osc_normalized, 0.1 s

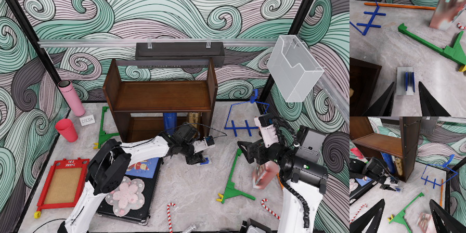R 255 -308 313, 79 38 -49, 44 -90 1, 89. L 335 -173 66, 12 -67 -74, -99 -16 -2, 47. Camera -127 -54 880, 65 0 -76, -1 -100 -1

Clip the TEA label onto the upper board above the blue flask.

[0.000, 0.000, 0.000, 0.000, 0.000, 0.000, -0.81, 0.001, -0.009, -0.013, 0.002, 0.003, -0.003, 0.08]
